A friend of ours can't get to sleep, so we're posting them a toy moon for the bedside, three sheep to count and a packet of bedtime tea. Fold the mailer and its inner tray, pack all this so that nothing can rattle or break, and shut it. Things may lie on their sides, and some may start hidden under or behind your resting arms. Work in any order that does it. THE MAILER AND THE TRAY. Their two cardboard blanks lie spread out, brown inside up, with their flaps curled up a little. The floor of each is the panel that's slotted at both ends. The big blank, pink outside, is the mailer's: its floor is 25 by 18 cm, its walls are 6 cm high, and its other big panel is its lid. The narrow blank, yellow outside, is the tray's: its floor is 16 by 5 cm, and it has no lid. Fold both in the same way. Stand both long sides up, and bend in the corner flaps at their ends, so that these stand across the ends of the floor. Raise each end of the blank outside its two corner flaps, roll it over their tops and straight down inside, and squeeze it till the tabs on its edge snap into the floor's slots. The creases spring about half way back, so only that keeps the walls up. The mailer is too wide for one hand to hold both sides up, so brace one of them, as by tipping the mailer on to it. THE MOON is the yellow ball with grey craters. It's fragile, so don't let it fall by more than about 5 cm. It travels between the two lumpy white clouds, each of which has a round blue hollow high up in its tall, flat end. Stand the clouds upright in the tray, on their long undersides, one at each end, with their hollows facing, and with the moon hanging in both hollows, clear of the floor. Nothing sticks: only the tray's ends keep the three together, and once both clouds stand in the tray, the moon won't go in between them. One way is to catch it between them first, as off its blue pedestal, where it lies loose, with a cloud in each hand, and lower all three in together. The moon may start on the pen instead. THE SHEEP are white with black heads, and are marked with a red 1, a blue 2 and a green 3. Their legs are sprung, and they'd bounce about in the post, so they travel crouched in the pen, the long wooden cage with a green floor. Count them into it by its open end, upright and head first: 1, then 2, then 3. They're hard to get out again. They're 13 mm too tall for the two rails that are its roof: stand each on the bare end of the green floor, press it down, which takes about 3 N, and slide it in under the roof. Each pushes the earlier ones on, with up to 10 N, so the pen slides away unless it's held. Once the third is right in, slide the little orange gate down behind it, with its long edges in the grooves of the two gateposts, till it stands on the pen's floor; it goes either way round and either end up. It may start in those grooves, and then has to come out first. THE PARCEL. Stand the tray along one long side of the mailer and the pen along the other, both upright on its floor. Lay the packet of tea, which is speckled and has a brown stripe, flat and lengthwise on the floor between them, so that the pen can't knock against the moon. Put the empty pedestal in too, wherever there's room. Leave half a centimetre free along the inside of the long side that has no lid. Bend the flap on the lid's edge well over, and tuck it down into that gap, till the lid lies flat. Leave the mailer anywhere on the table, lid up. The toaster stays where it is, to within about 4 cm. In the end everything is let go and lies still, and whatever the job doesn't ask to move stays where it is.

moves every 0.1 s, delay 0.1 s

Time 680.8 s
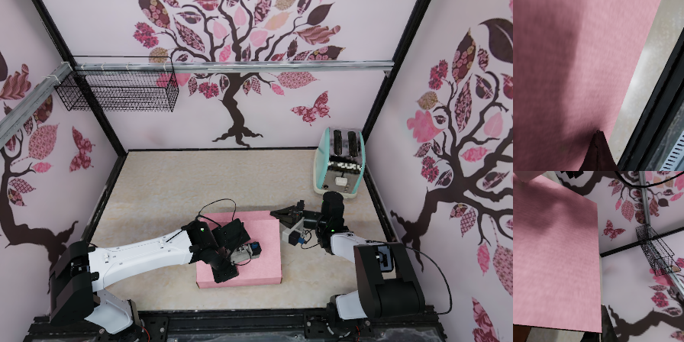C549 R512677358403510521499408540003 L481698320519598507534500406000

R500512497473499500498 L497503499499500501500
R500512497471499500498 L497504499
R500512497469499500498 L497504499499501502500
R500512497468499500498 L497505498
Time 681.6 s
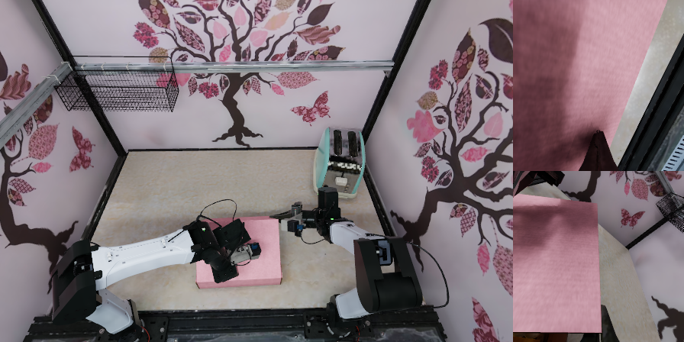C549 R512684359403522514497439579003 L481699321518598506534500406000

R500508494468499501498 L497504499
R500507494468499502498 L497505499
R499506493468499502498 L497505499
R499505493468499502498 L497505499
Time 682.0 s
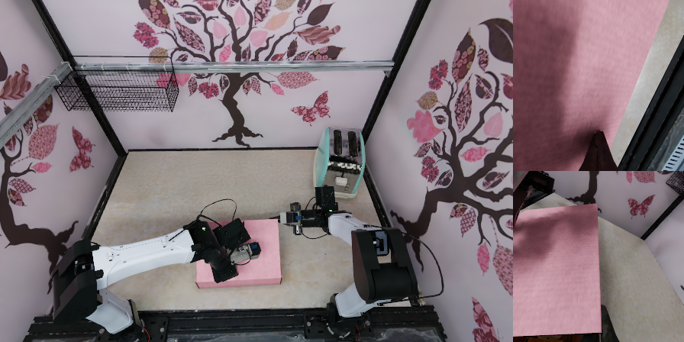C549 R512687358404526508497458590003 L480699321518598506534499406000

R499504492468500502498 L497504499
R500503492468500502498 L497504499
R500502492468500502498 L497504499
R500503494470500503498 L497505499
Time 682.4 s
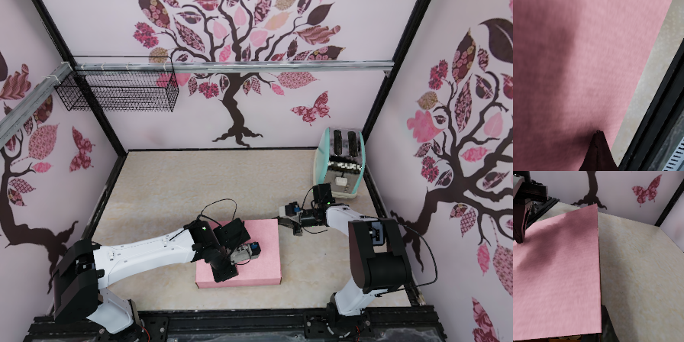C549 R512690358404529502496482598003 L480699321517598505534499406000

R499503493471500503498 L497505499
R499503492472500503498 L498505498
R499500492475500504498 L498505498
R499497491480500504498 L498505498
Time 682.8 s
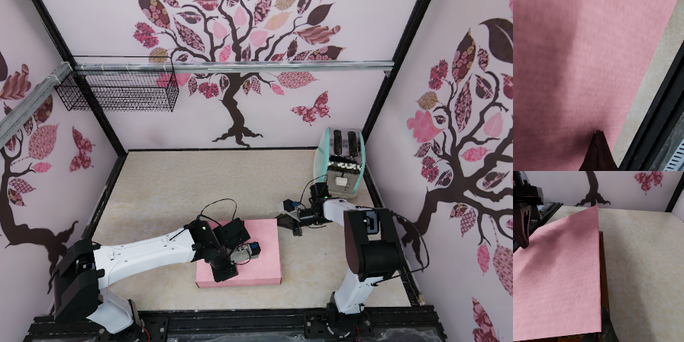C549 R512693359405530497496497600003 L480700321517598505534499406000

R499493491484501504498 L498505498
R499492491486501504498 L498504498
R500492491486501504498 L498504498
R500492491486501504498 L498504498
R499492491486501504498 L498504498
R499492491486501504498 L498504498
R499492491486501504498 L498504499
R500492491486501504498 L498504499
R500492491486501504498 L498504499
R499492491487501504498 L498504499
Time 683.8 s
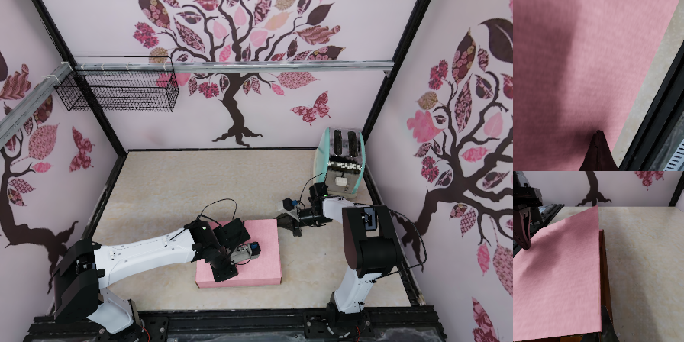C549 R512693359405530497496499600003 L480700321517598505534499406000

R499492492487501504498 L498504499
R499492492487500504498 L498504499
R499492492487500504498 L498504499
R499492492488500504498 L498504499
R499492492488501504498 L498504499
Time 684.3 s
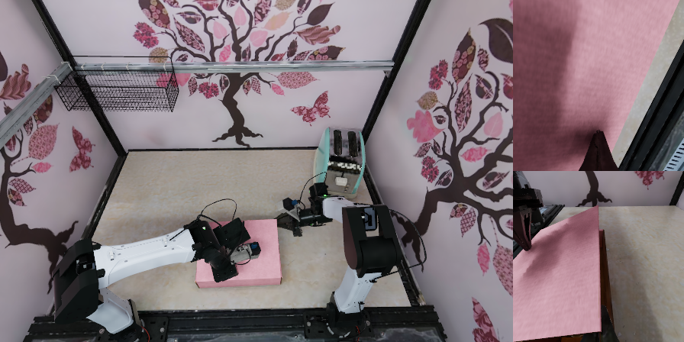C549 R512693359405530496496500600003 L480700321517598505534499406000

R499492492488501504498 L498504499
R499497494488501504498 L498506499
R499503496488501504498 L498506500
R499507498489501504498 L498507500
R499511499489501504498 L498508501
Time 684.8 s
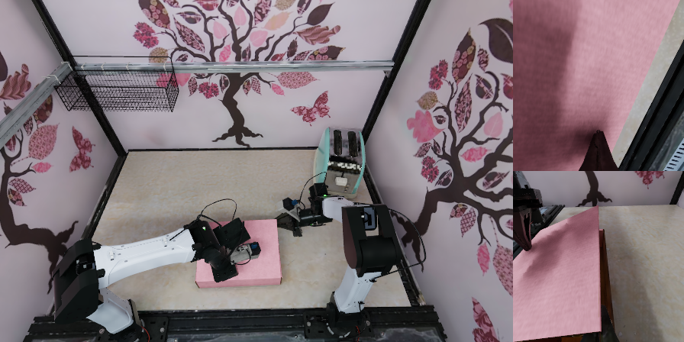C549 R512695359404529496497503600003 L480700321517598505534499406000

R499512500492500504498 L498508501
R499512500494500503498 L498507501
R500508500495500502498 L499506500
R500507500497500501498 L499506500
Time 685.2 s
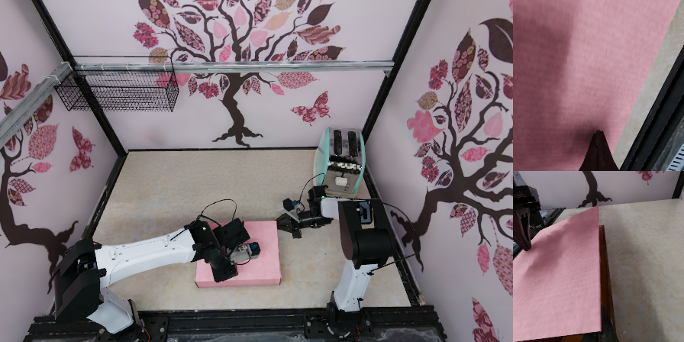C549 R512698359404527495497508600003 L480701322517598505534499406000

R500508500 L499505500
R500510500498500499498 L499505501
R501512501 L499505501
R501513500 L499505501
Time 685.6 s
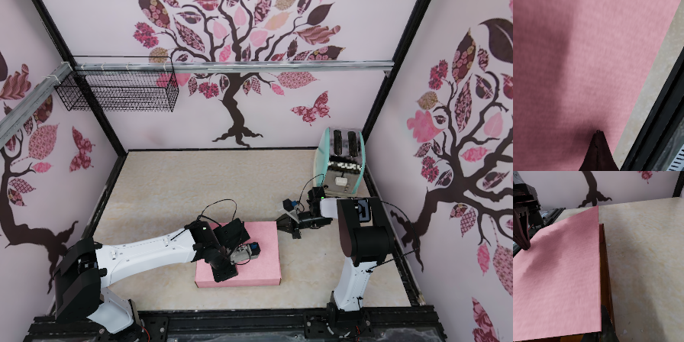C549 R512699359404527495497509600003 L480701322517598505534499406000

R502514501499501498498 L499505501
R501512500 L499505501
R501509499 L499504501
R501508499 L499504501
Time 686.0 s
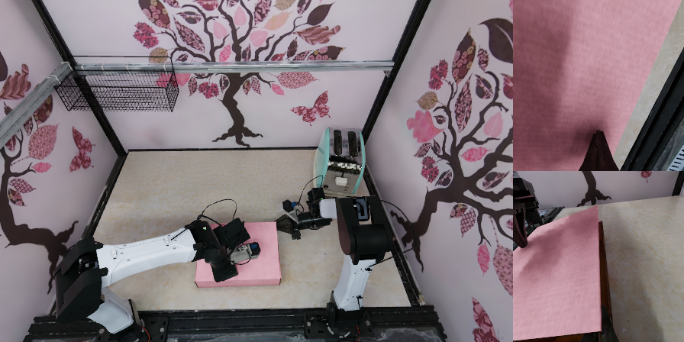C549 R512701360404527495497508600003 L480701322517598505534498406000

R502508499 L499504500
R502507499 L499504501
R501507498 L499504500
R501507498 L499504500
R501507498 L499504500
R501507498 L499504501
R501507498 L499504501
R502507499 L499504500
